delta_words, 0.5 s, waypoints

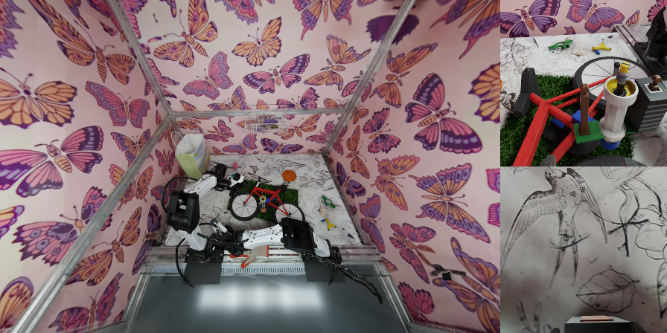R -180 829 221, -49 71 51, 71 -2 70, 41. L -31 684 402, 96 25 -14, -15 0 -99, 41. Camera 883, -1 77 64, 100 2 0

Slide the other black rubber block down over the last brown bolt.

R right 5 up 5 away 2 tipaway 0 close 41 L tipaway 0 close 1
